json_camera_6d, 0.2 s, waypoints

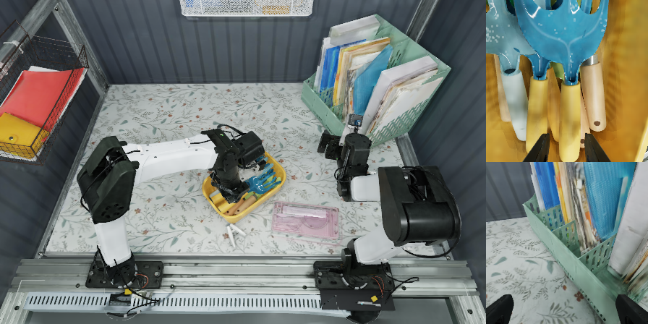R 303 -80 917, 13 -61 78, 99 15 -5, 90. L -29 96 862, 8 52 85, 59 66 -46, 31. Camera 840, -3 -56 -83
{"right": {"position": [0.303, -0.080, 0.917], "rotation": [0.088, -0.782, -0.618, 0.988, 0.149, -0.048], "gripper": 0.090}, "left": {"position": [-0.029, 0.096, 0.862], "rotation": [0.805, -0.535, 0.255, 0.587, 0.664, -0.463], "gripper": 0.031}}

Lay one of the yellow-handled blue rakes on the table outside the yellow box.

{"right": {"position": [0.303, -0.080, 0.917], "rotation": [0.088, -0.781, -0.618, 0.988, 0.149, -0.048], "gripper": 0.090}, "left": {"position": [-0.011, 0.097, 0.881], "rotation": [0.789, -0.596, 0.147, 0.587, 0.662, -0.466], "gripper": 0.030}}
